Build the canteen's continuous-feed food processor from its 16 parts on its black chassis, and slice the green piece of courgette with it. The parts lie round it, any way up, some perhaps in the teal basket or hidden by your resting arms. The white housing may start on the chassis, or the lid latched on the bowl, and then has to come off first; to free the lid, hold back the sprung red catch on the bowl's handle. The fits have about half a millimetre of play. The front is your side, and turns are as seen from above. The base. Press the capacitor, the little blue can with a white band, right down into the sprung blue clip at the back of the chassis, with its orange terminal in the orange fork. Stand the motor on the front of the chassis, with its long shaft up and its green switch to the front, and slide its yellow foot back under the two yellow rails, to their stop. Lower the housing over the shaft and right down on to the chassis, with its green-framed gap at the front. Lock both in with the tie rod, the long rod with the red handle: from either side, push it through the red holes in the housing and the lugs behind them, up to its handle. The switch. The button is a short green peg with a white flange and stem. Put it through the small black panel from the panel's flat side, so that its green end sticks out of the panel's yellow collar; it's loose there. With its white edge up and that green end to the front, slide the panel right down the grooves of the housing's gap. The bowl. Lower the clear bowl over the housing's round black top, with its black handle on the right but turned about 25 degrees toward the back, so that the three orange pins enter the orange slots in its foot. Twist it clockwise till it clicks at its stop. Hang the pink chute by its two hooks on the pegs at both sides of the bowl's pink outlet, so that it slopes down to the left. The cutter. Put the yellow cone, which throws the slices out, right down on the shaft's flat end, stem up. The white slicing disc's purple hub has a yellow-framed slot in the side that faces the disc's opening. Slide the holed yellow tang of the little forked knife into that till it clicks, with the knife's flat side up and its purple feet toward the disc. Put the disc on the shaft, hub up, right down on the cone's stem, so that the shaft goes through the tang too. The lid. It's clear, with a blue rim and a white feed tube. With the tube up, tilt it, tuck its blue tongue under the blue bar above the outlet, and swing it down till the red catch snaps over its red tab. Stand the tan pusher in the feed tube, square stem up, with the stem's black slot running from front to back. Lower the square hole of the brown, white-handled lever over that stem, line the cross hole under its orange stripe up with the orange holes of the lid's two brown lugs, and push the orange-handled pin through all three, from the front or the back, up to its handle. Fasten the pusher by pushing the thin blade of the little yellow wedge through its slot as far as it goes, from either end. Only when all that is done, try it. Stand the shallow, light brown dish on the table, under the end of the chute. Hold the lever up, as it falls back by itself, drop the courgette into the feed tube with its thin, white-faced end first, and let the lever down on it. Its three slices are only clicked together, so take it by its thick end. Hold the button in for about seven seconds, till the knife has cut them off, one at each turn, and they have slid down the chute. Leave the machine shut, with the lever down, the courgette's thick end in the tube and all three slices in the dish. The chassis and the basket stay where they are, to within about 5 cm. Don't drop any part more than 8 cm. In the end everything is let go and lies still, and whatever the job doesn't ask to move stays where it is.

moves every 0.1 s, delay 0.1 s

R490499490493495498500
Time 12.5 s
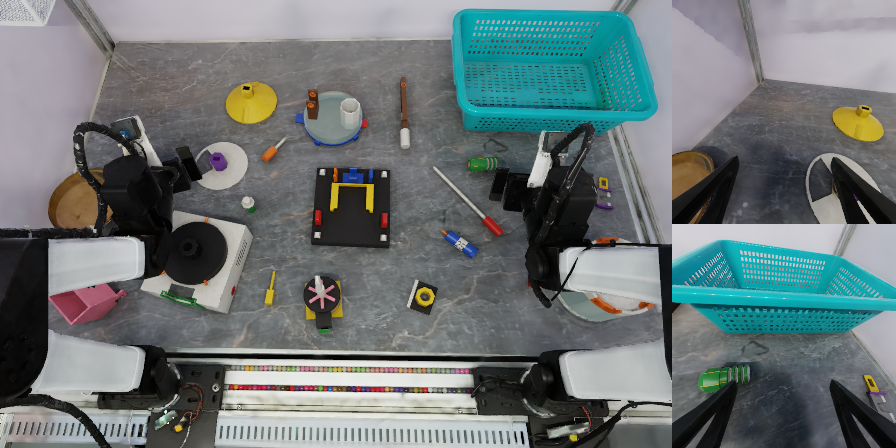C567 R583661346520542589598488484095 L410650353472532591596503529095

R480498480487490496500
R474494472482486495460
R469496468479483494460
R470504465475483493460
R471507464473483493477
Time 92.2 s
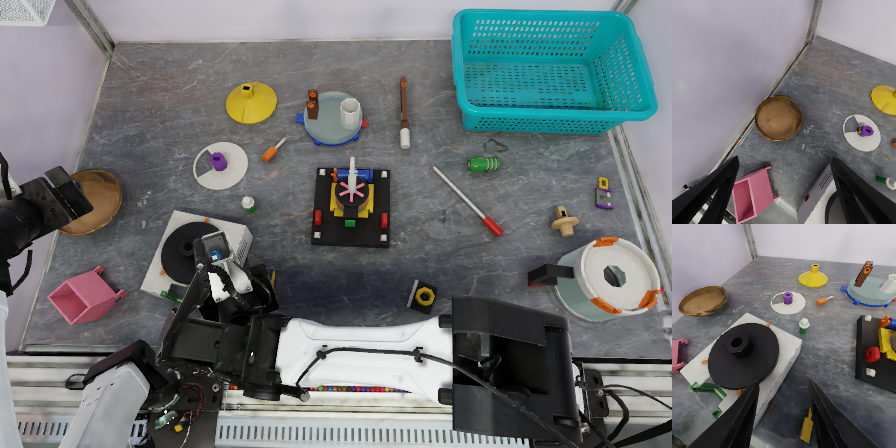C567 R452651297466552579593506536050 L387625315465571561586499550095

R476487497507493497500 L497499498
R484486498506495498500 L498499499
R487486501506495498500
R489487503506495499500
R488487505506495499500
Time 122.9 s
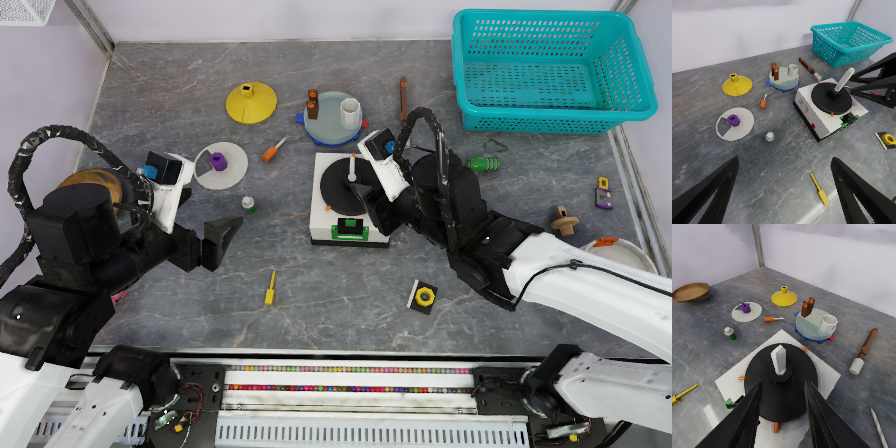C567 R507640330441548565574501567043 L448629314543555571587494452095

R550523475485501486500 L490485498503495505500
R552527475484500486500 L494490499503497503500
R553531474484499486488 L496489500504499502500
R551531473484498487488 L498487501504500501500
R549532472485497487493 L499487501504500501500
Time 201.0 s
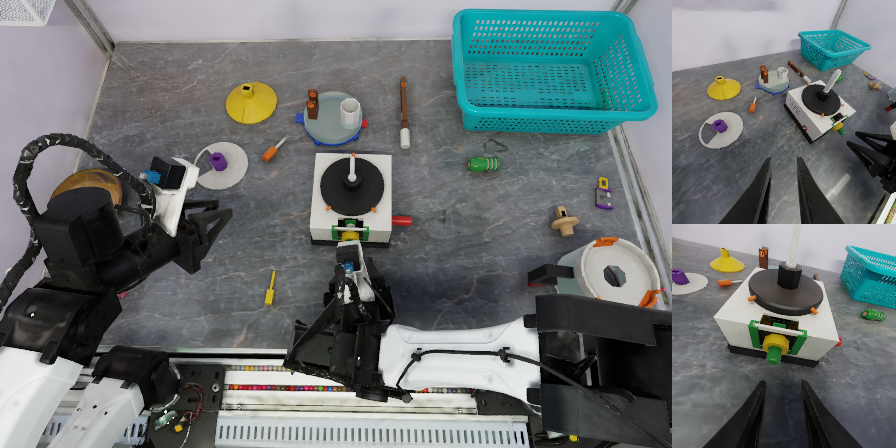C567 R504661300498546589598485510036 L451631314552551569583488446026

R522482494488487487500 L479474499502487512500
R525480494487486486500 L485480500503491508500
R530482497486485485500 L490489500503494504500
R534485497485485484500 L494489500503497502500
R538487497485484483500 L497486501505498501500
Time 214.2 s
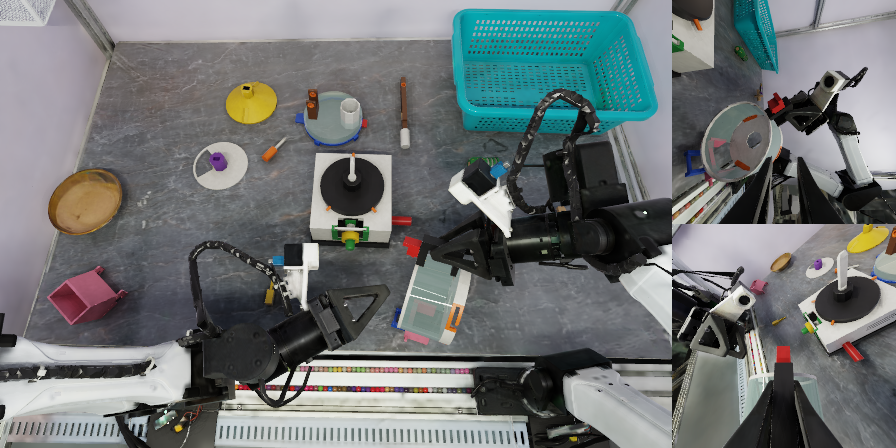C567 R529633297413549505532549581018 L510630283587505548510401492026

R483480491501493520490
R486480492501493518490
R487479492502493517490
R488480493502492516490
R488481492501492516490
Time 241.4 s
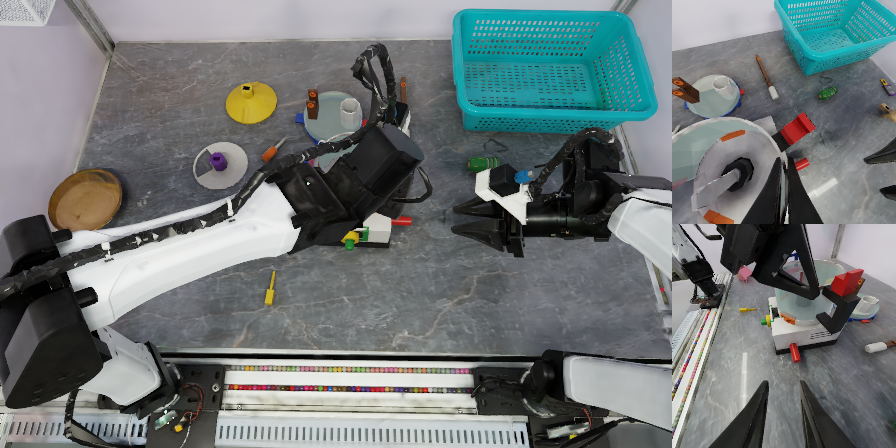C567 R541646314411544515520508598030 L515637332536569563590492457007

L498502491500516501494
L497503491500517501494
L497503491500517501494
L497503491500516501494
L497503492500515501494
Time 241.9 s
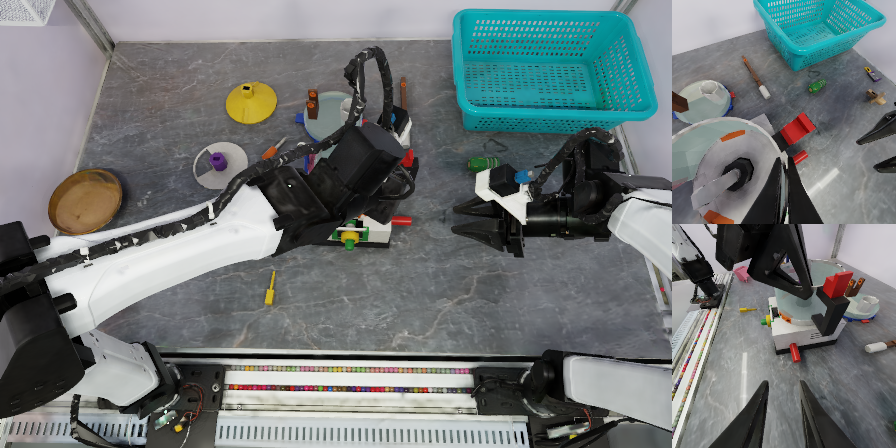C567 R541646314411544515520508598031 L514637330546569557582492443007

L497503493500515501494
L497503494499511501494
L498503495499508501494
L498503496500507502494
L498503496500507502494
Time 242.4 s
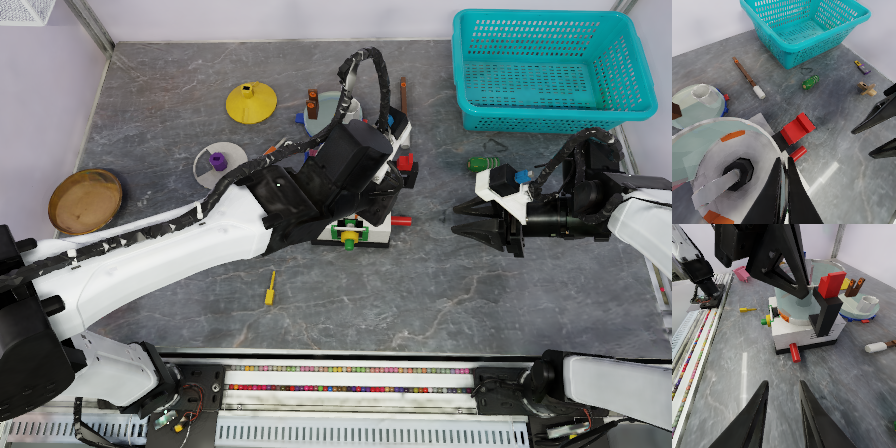C567 R541646314411544515520508598031 L514637329550568553578492438007

L498503496500507502494
L498503496500507502494
L498503496500507502494
L498503496500507502494
L499502497500504501514
L501500499500500501514
L496493493500500500511
L492486484
L488478478
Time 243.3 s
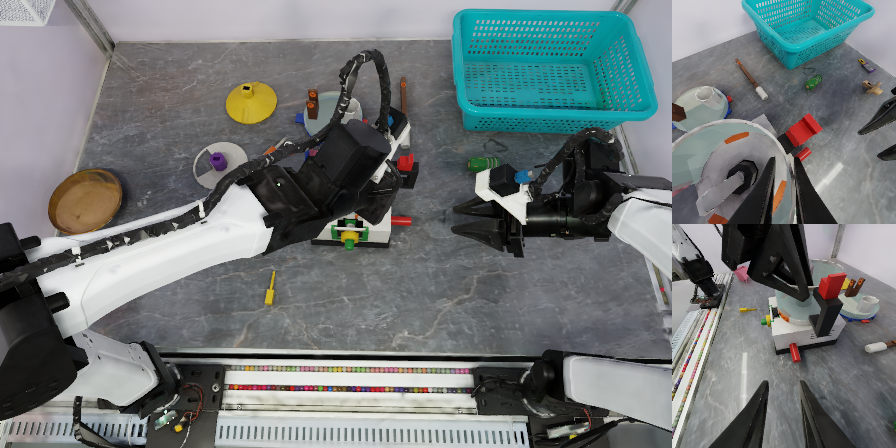C567 R541646314411544515520508598031 L513637330549568555578495437019

L483472474497500498500
L475471473491500504500
L467476473484501510500
L459483473480501514500
L452487471479501514500
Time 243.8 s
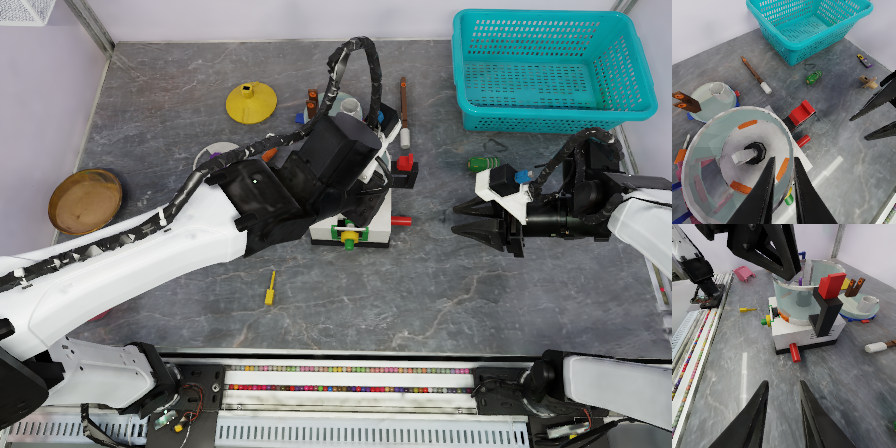C567 R541646314411544515520508598031 L507630326545572552578496438019

L449494467479502514500
L448496463479503512500
L449493463481504510500
L448491464482504509500
L461489467486504506500
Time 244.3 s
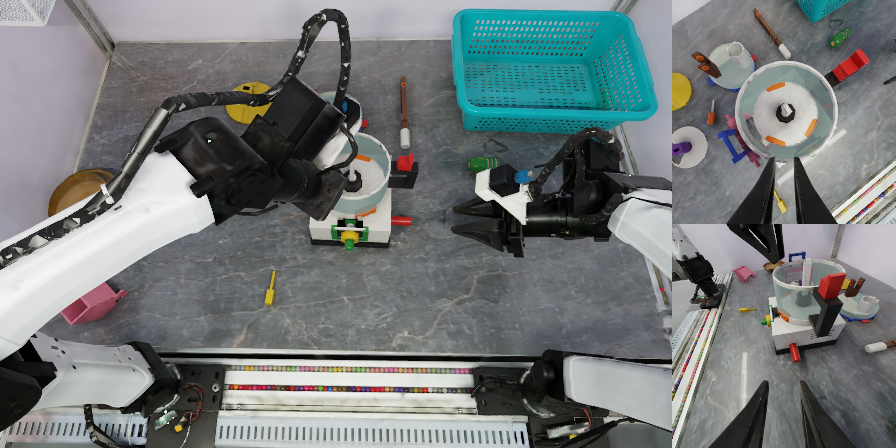C567 R541646314411544515520508598031 L489631323530587538580500440019

L463490468486504505500
L461491467486503504500
L454492467485502505500
L463491469488502503500
L464494467487503504540
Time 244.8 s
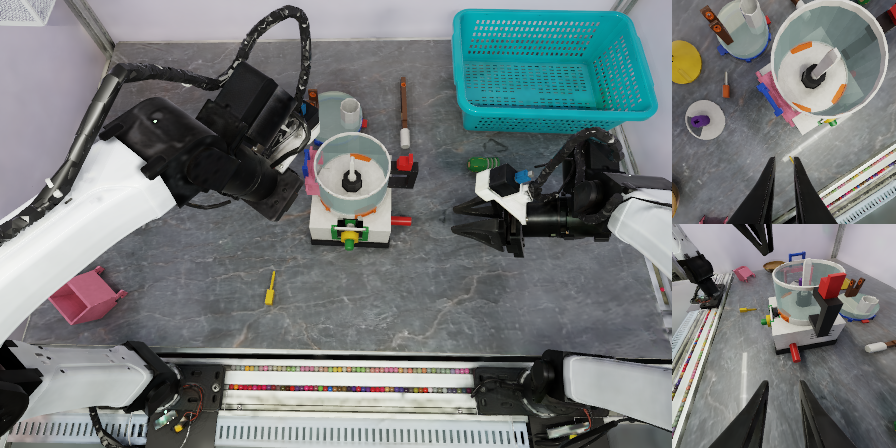C567 R541646314411544515520508598031 L473631320521593529580501440019

L462498465486504505540
L455501464484503506540
L463500465486502504533
L464502462485503504523
L463503461485503504507
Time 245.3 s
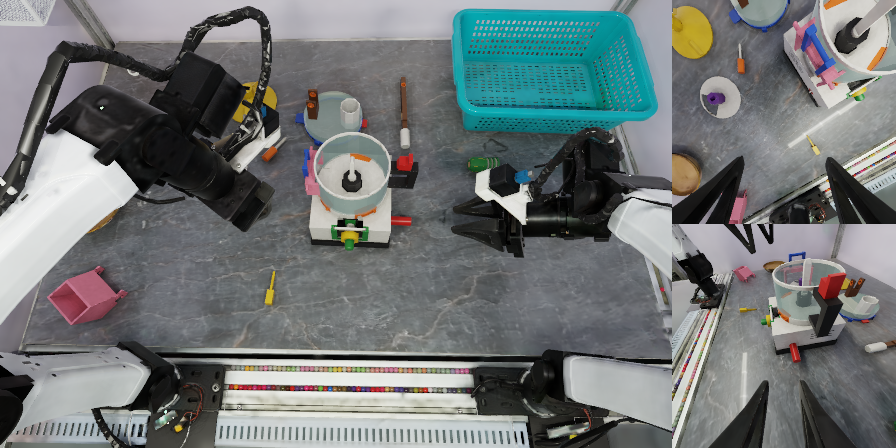C567 R541646314411544515520508598031 L459631318513597522579503439088

L457504461484502505500
L466502463486502504500
L467502463485503504500
L465503462485503504500
L458505461484502505500
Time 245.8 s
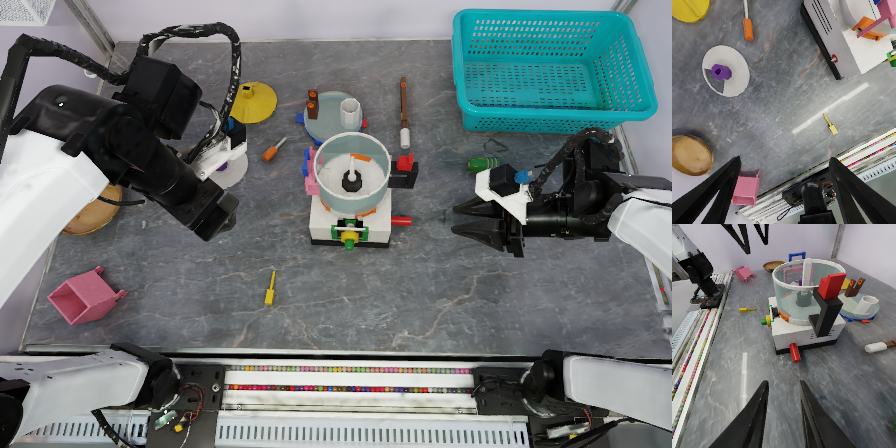C567 R541646314411544515520508598031 L444634315506599513578503438091

L468503463486502504500
L470502463486502504500
L468503463486502504500
L462504461484501505500
L471502463486501504500
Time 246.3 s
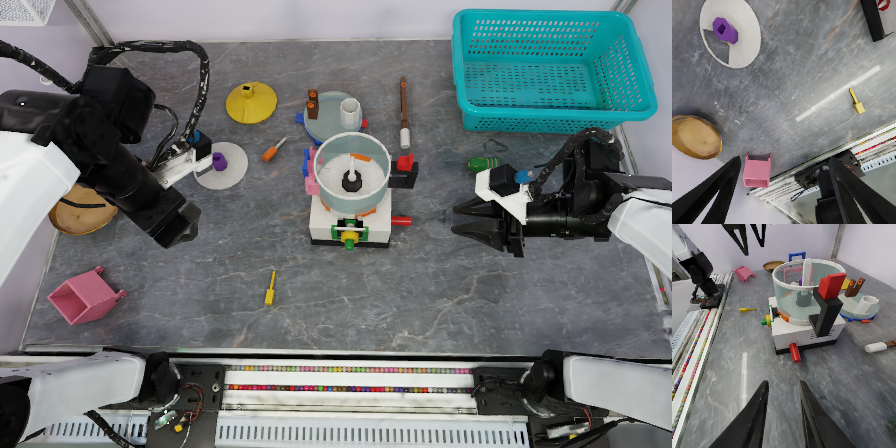C567 R541646314411544515520508598031 L428638312499600505578504438091

L473503464486503504500
L471505464485503504500
L465508463484501505500
L474505467485501504500
L477507467484502504500
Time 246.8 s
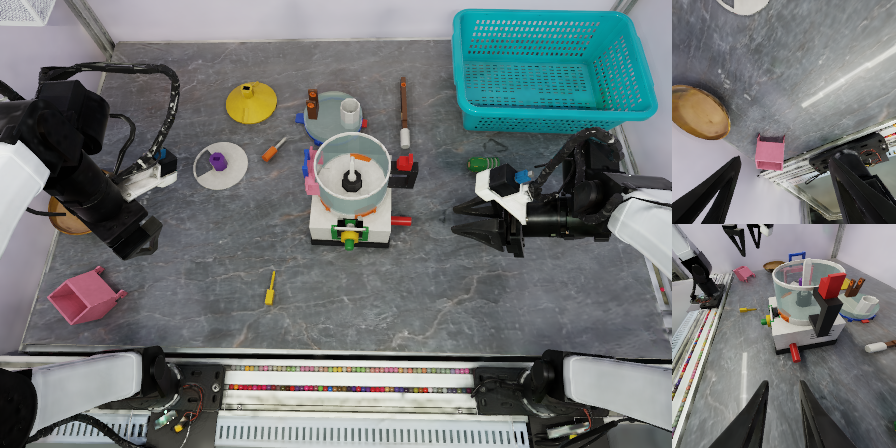C567 R541646314411544515520508598031 L412641307489599496578506438091

L475510468483502504500
L469513466482501505500
L476510470485500504500
L479511471485501505500
L480512472485501505500
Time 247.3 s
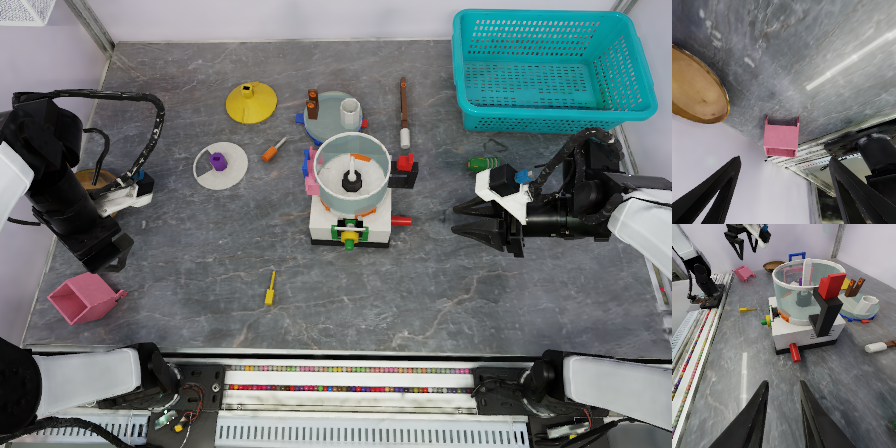C567 R541646314411544515520508598031 L399647302479597485577507436091

L479514471484500505500
L481512473484500505500
L491505477488500502500
L496504478489500502500
L499505478489499501500
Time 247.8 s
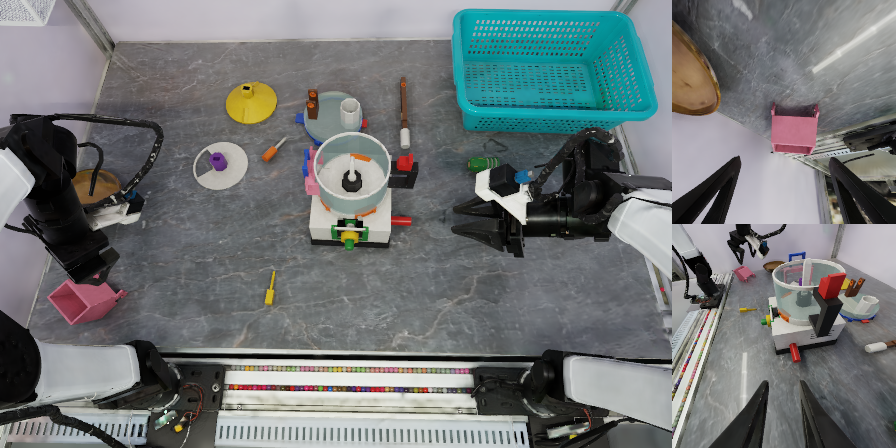C567 R541646314411544515520508598031 L389653298470592476575507434091

L500507476488498501500
L501506477488498501500
L502504478489498501500
L503502479490498500500
L503502479490497500500
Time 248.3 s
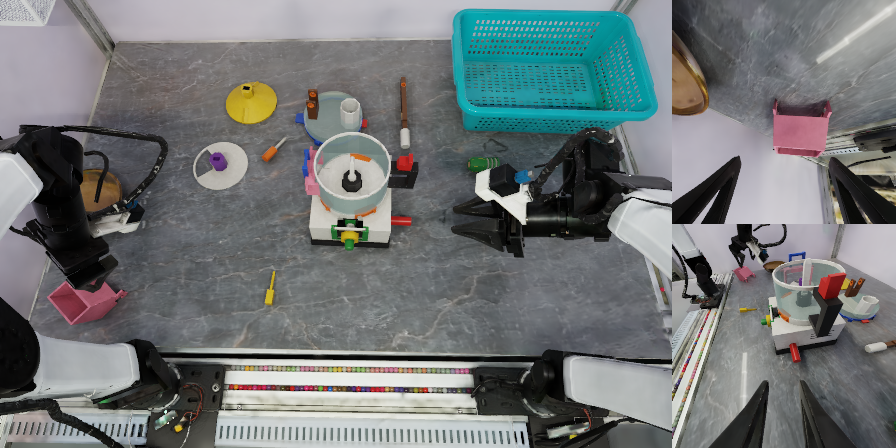C567 R541646314411544515520508598031 L385656296464589471574508433091

L504502478490497499500
L505501478490497499500
L507499479491498498500
L508497481492498497500
L509497481492498497500
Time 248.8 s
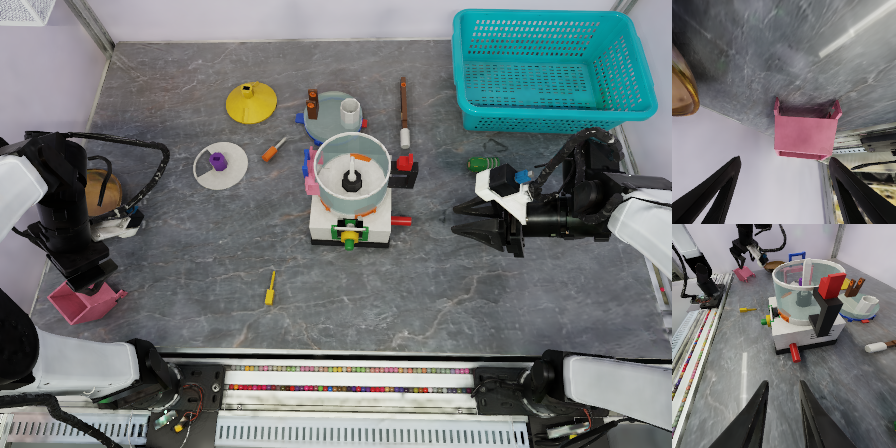C567 R541646314411544515520508598031 L383658295461587469574509433091

L510496481492497496500
L510496481492497496500
L511496480492497496500
L511496481492497496500
L510497482492498496500
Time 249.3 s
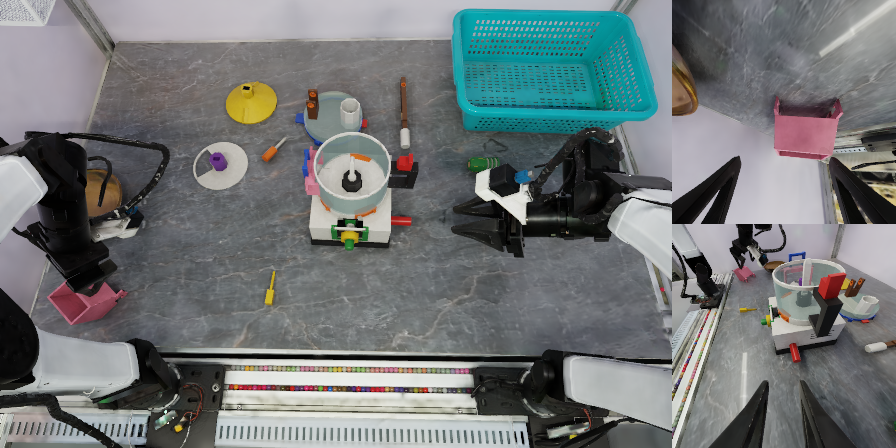C567 R541646314411544515520508598031 L383658295461586468574508433091

L509497485494498497500
L507498488495499497500
L506498492497499498500
L504499496
L502499499
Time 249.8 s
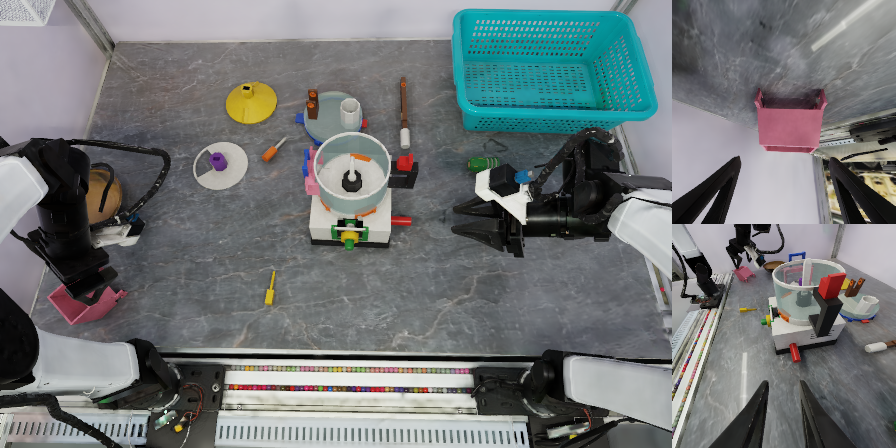C567 R541646314411544515520508598031 L385657291464585462576503435091

hold
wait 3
L498508499499500499500
L497514498
L498516499
L495517500
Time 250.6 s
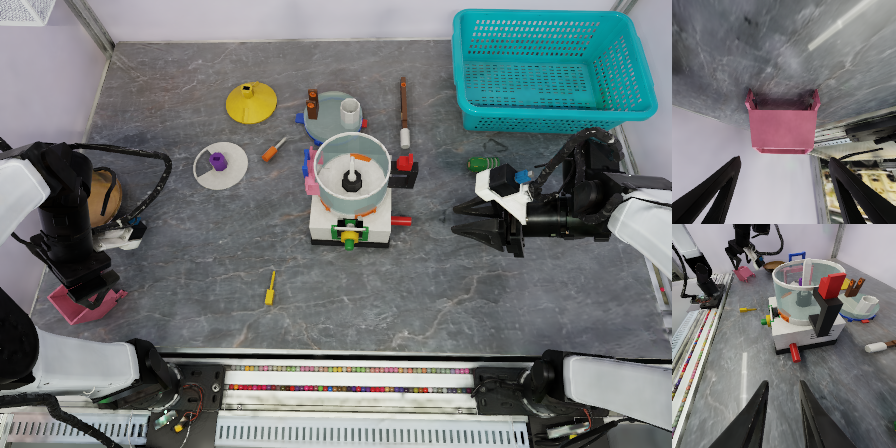C567 R541646314411544515520508598031 L386659289465585460576501435091

L493516501
L492515500
L493511502
L494510502
L493511502
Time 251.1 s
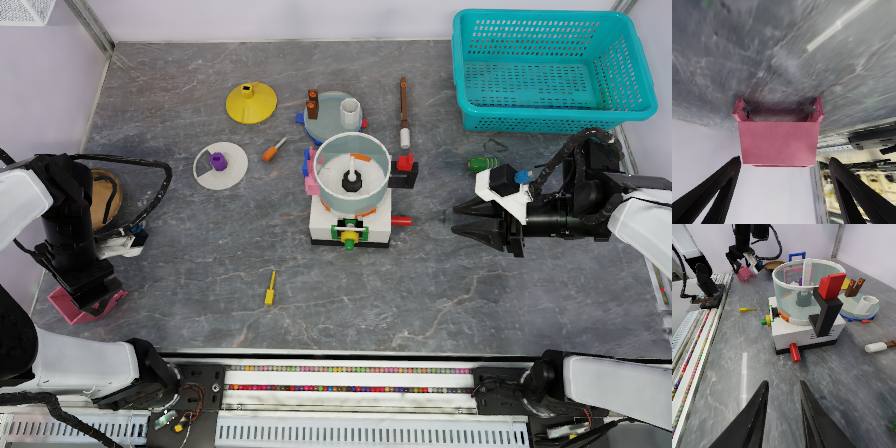C567 R541646314411544515520508598031 L385663287466585460577500436091

L493512500499501500500
L492512500
L493510501
L494507502
L495505503
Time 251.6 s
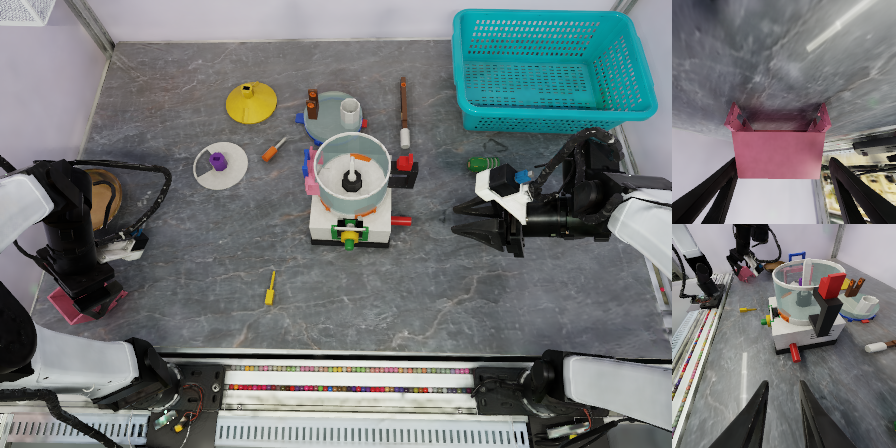C567 R541646314411544515520508598031 L384666286467585460577499436091

L495504503
L495504502
L495504502
L496503501
L497501501
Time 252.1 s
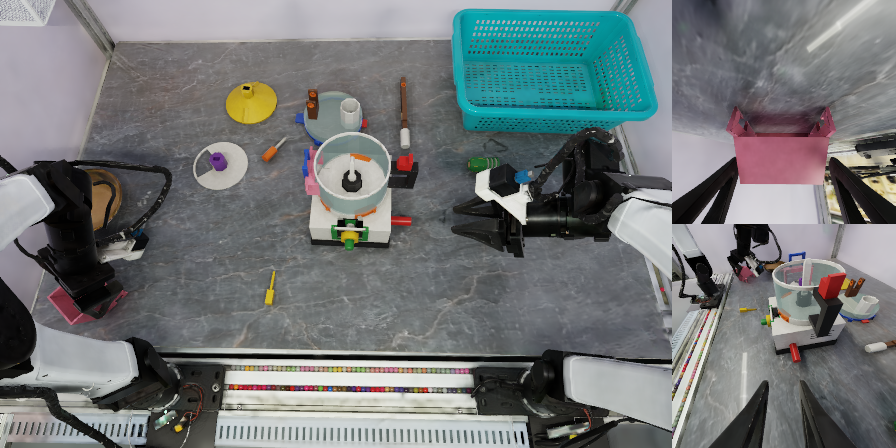C567 R541646314411544515520508598031 L384667287467585460576499436091

L498500500
hold
hold
hold
hold
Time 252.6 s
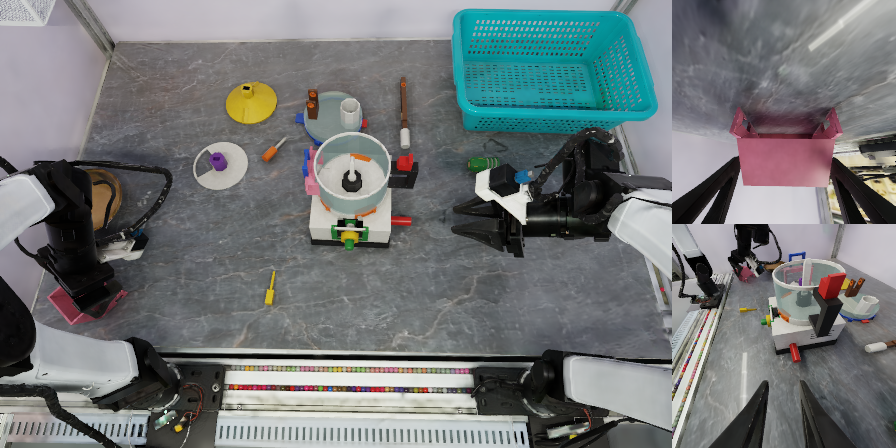C567 R541646314411544515520508598031 L383667287466585460576500435091

L500500500500500500460
L500500500500500500460
L500500500500499500460
L500500500500499500460
L500500500500500500460
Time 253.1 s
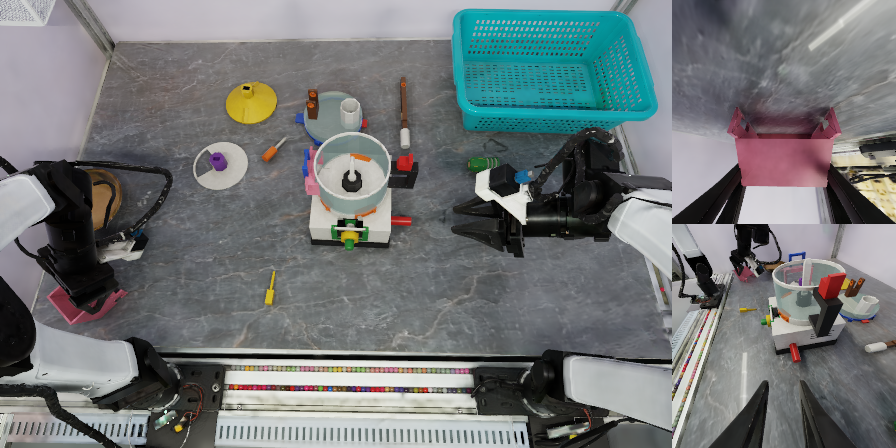C567 R541646314411544515520508598031 L383667287466585460576500435071

L500500500500500500460
L500490499
L501480499
L501470499
L500462501
L500468502
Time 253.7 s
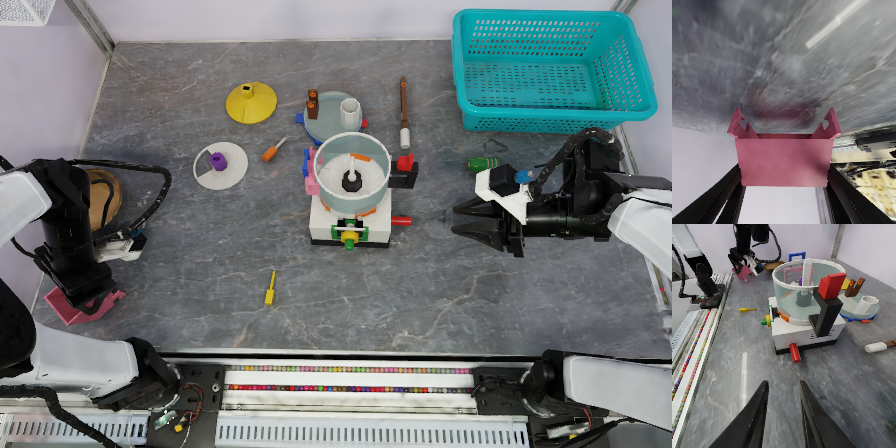C567 R541646314411544515520508598031 L383664287466585459576498435071

L501478499
L502487497
L501489499
L500490501
L500490501
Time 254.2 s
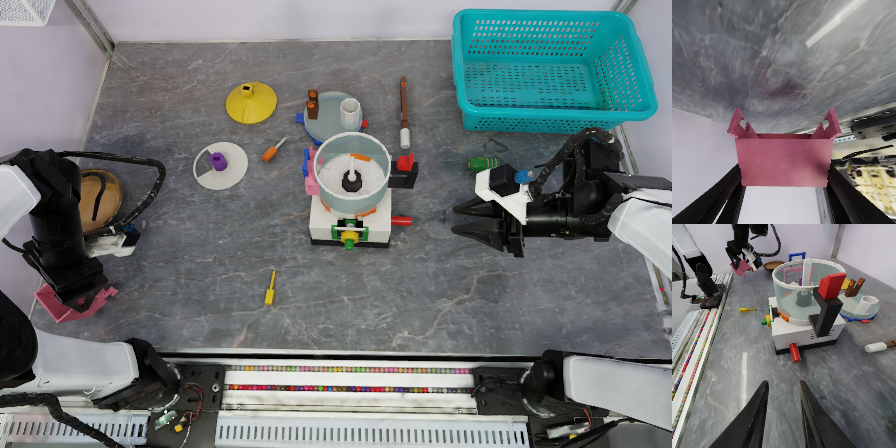C567 R541646314411544515520508598031 L383659286466584458576498435071

L500491502
L500493502
L500497501
hold
hold
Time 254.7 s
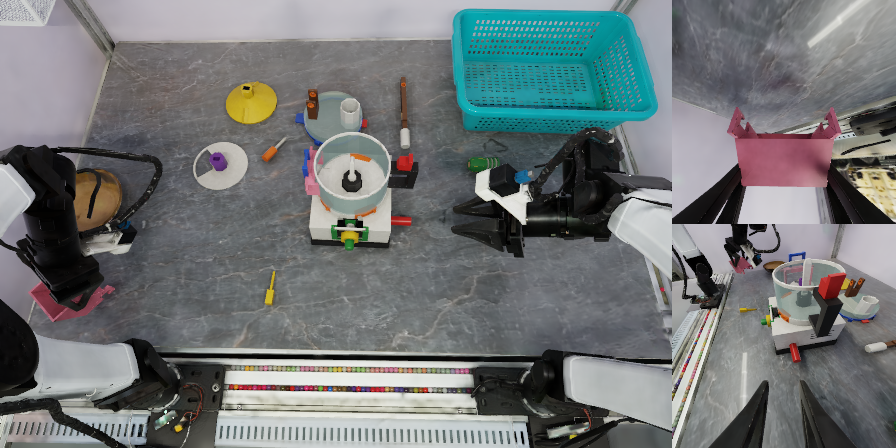C567 R541646314411544515520508598031 L383657287466585460576500435071

hold
R492496502505496505500 L504495504503504493490
R483493504510492510500 L507489507506508486490
R476490507514489515500 L515485513509512480490
R473489508515487518500 L523485518510515477490
R481491505512491514500 L533490523509516475490
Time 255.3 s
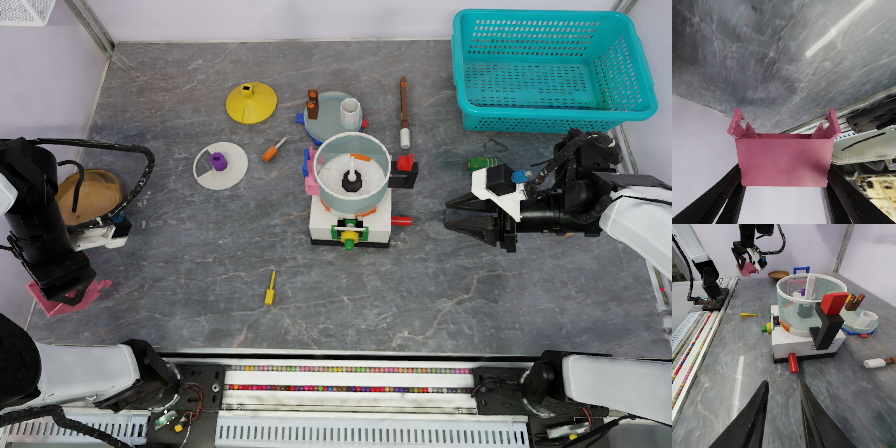C567 R537644316408536513514501599031 L384652289472590467572497431071

R489493503508495509500 L540493527508517474490
R495495500505498506500 L533496521506513480490
R496497499502498504500 L536498523506512480490
R496498497500498503500 L538499524505511480490
R497498497 L538499526505510481490
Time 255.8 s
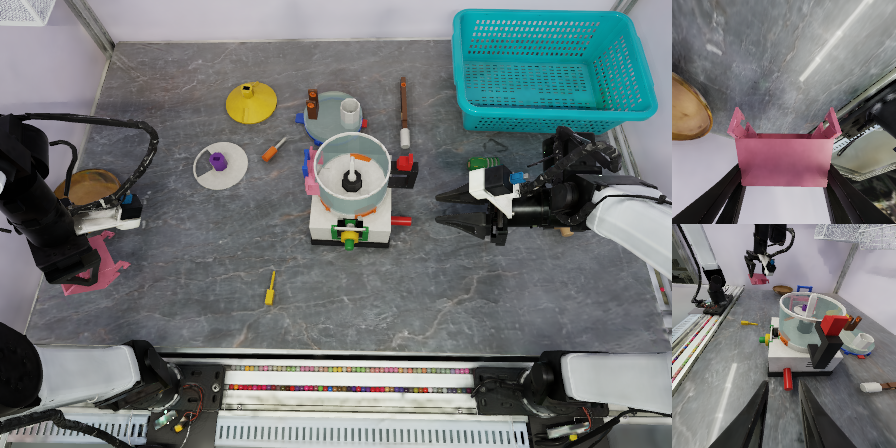C567 R533643318404527511509493599031 L395648297489597479558490420071

R497499498 L540501528506510481490
L542502528505509481490
L544501530506510480490
L545501532506510480490
L545502532507509480490
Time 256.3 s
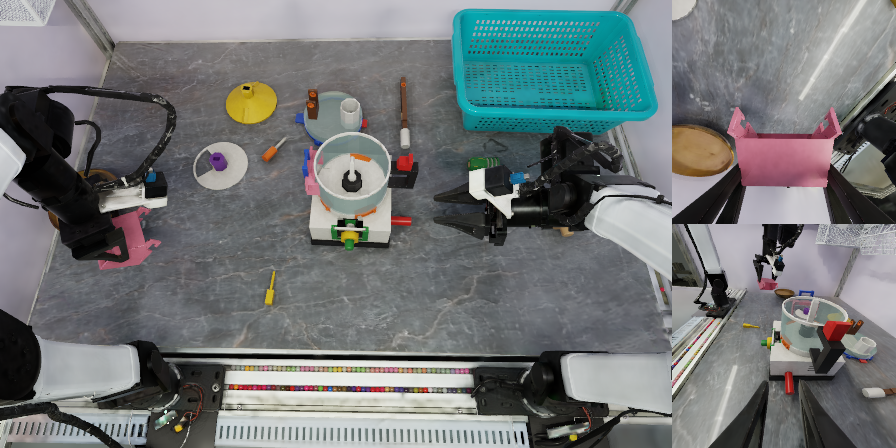C567 R533642317404525509508493599031 L408646307504599487545486412071

L546502533507509480490
L536502527506507484490
L537502529507507484490
L540502531507507484490
L546502535508509482490
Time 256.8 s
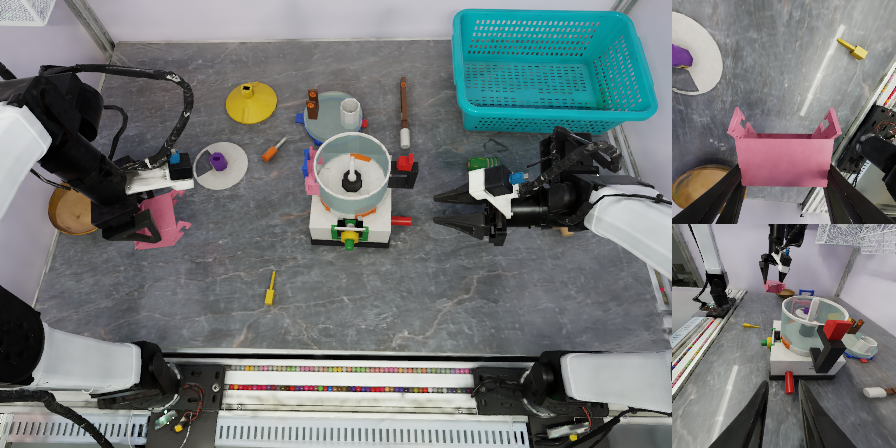C567 R533642318404525509508493599031 L421645315519598490534484407071

L538502530507507484490
L539502529507506483490
L542501529508507482490
L549501533509509481490
L540501527507507484490
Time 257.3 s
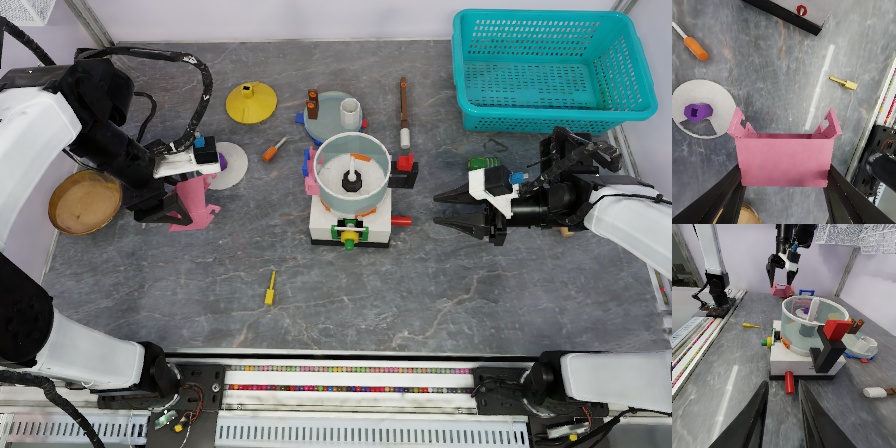C567 R533642317404525509508493599031 L434645322532595493523485404071

L540501527508507483490
L543500527508507481490
L548500529509509480490
L553500529509510478490
L550499526510510478490
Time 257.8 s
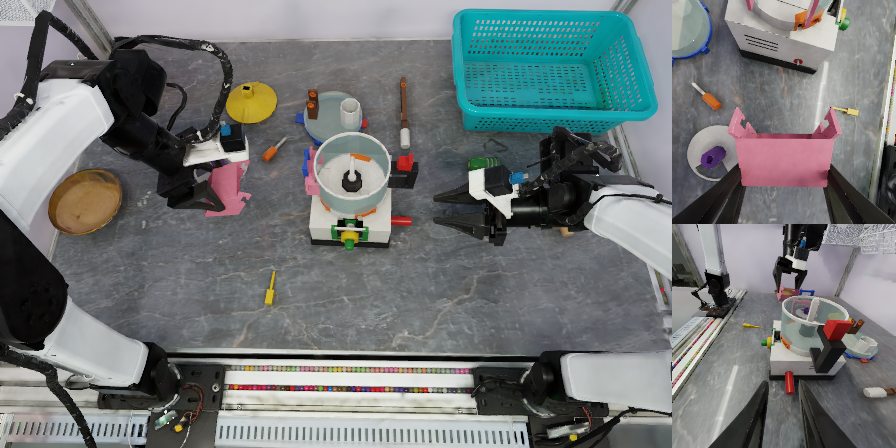C567 R533642317404525509508493599031 L447646329545589495513488401071

L546498523510509479490
L538497520509508482490
L534497516508507483490
L530498514507507484490
L528498512506507485490
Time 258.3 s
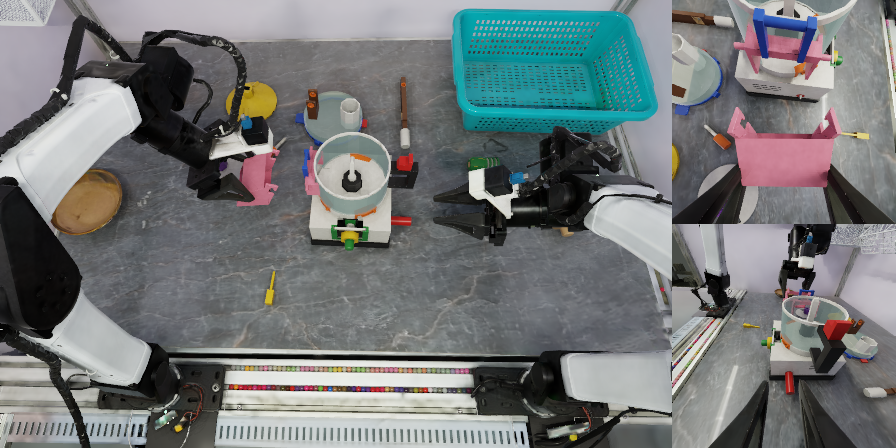C567 R533642317404525509508493599031 L459646333557582497503494400071

L526499510505507486490
L524500508505506487490
L523499508505506487490
L523499507505506487490
L523501506504506487490
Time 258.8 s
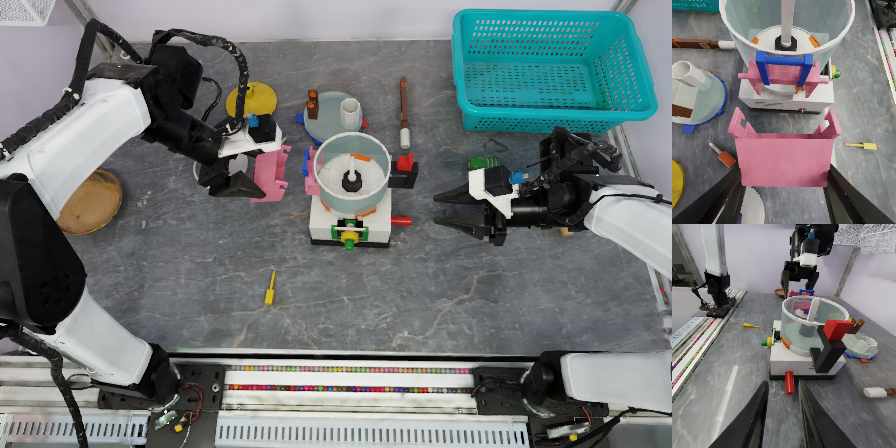C567 R533642317404525509508493599031 L464645334563578497498497400071

L520502505503505489490
L517503504502504490490
L514503503501503491490
L512504502501503492490
L512504502500503492490
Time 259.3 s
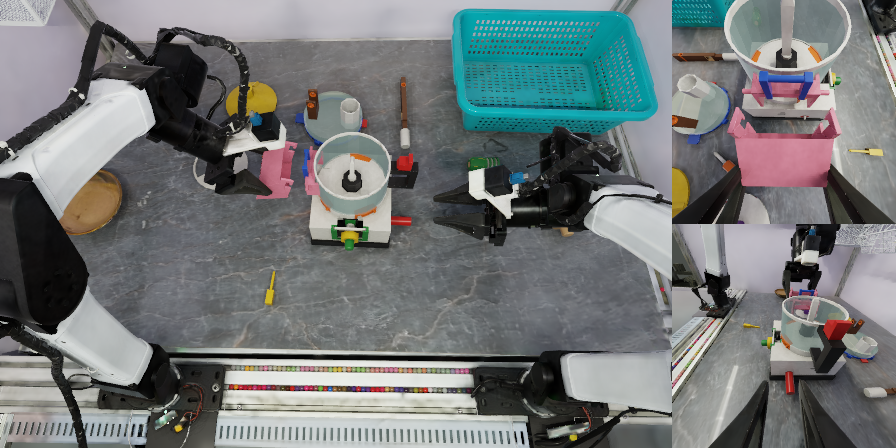C567 R533642317404525509508493599031 L466644335566575498496500400071

L512504502500503492490
L510504501500503493490
L507502500500502495490
L504499500501501497490
L502498500
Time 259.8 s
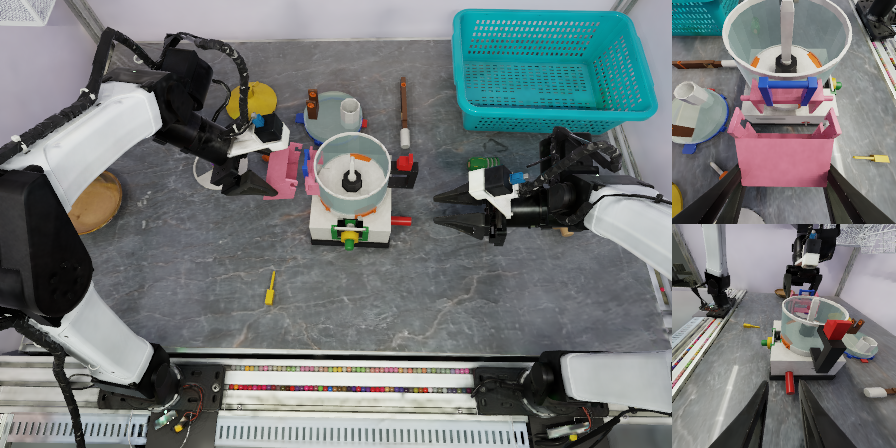C567 R533642317404525509508493599031 L469646336570571496494500400071

hold
hold
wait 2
L502499498
L504498497
L507497498
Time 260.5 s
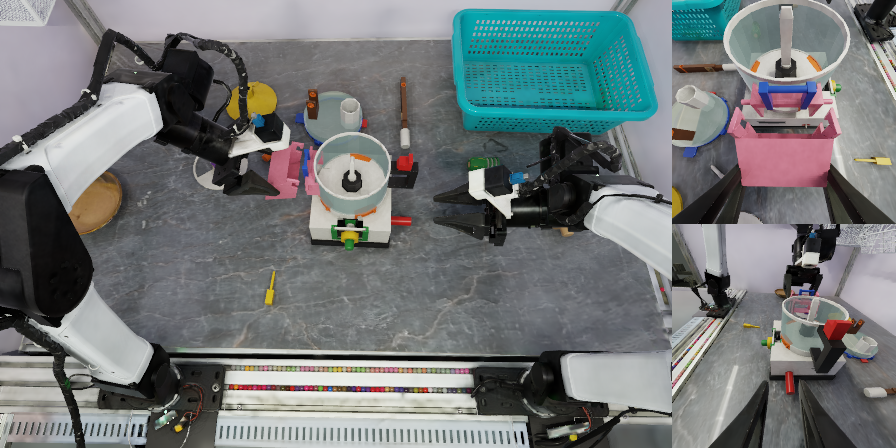C567 R533642317404525509508493599031 L469646336571570496493501400071

L507496499
L504496501
L501496502
L499496501
L499496501
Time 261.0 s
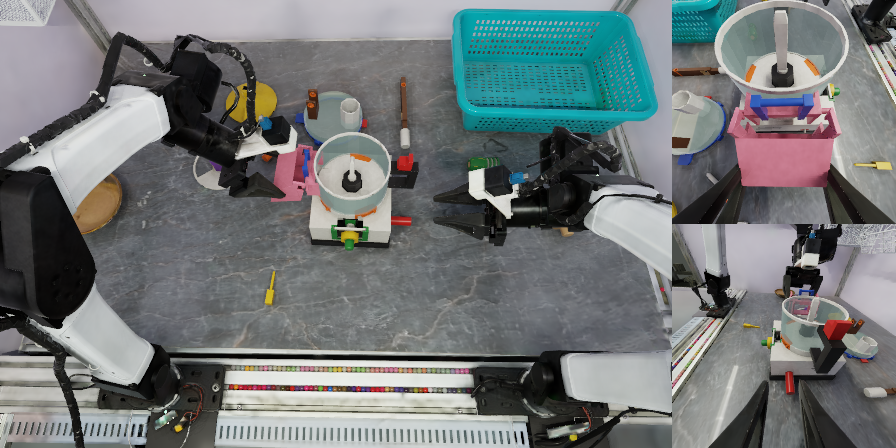C567 R533642317404525509508493599031 L472646335571570495492500400071

L499496501
L499496501
L499496501
L499496501
L499496500
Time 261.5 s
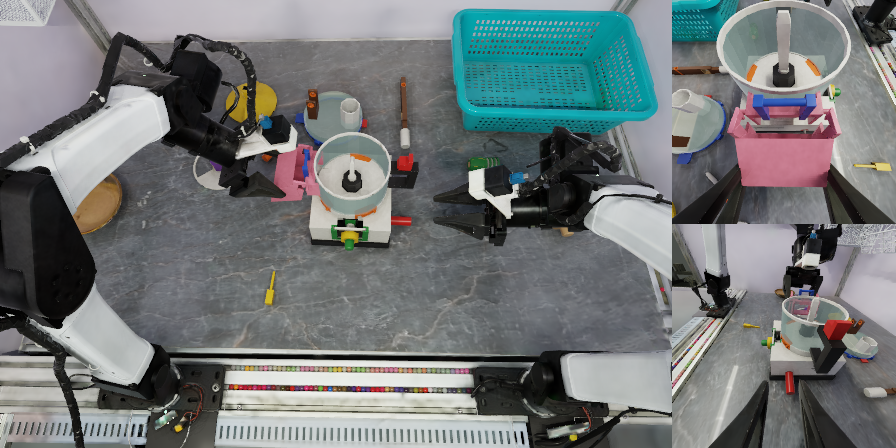C567 R533642317404525509508493599031 L472646335571570495493499400071

L499497500
L499498500
hold
L499502501
L499502501
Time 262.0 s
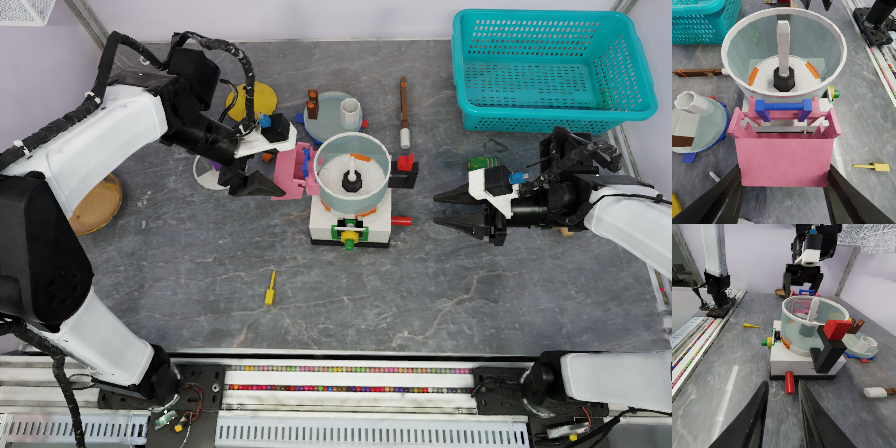C567 R533642317404525509508493599031 L472645335571570496494501400071

L499502501
hold
L501501500
L503501500
L504500500
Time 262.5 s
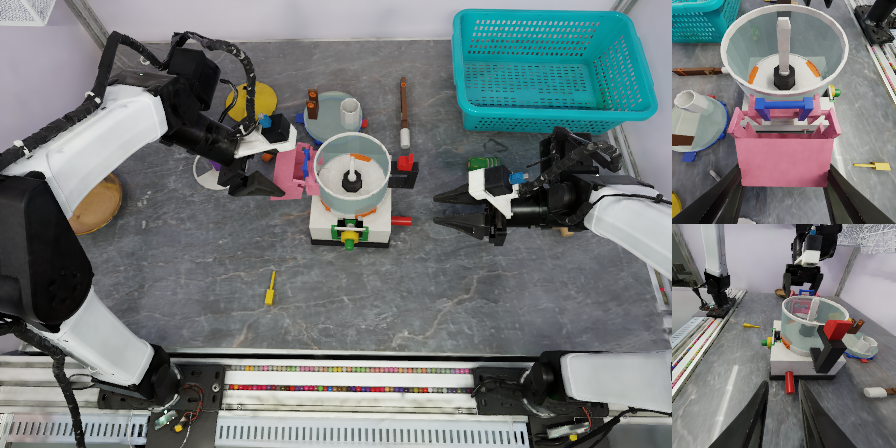C567 R533642317404525509508493599031 L472645335571571496494501400071

L505500500
L505500500
L505500501
L505500500
L505500500
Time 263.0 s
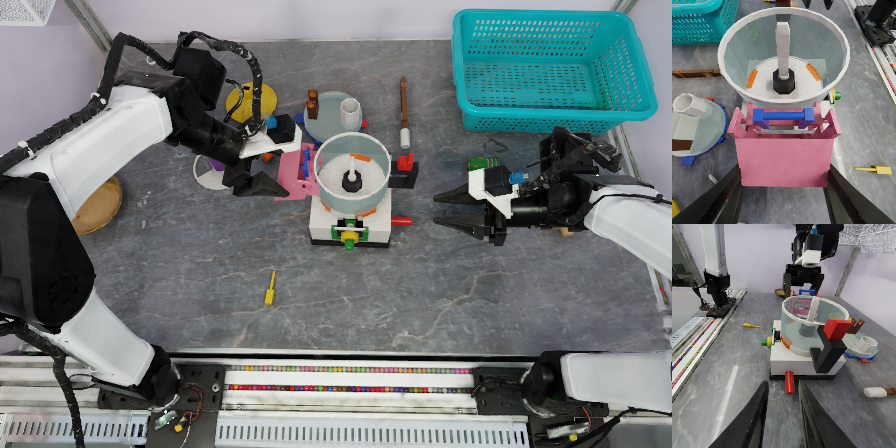C567 R533642317404526509508493599031 L474645335570571496494501400071

L504500500
L502500500
hold
hold
hold
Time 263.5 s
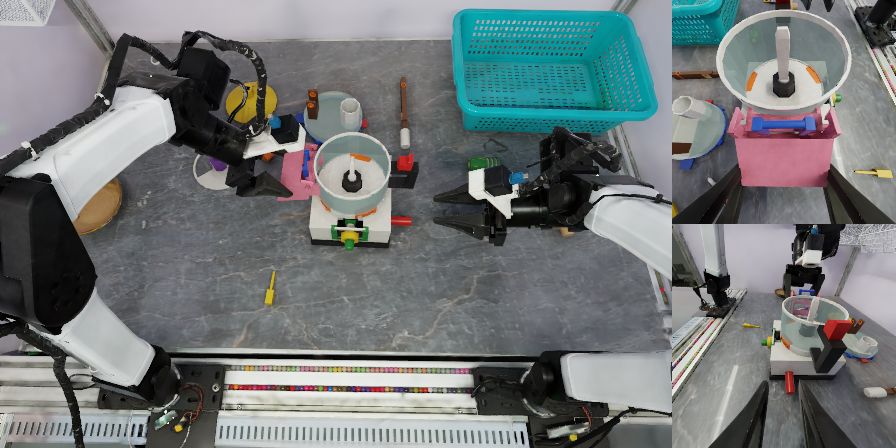C567 R533642317404526509508493599031 L475645335570571496494501400071

L499502501500499498490
L499504502500498496490
L499505502500499494490
L501504501500499492490
L503502501500500490490
L503501501500500490490
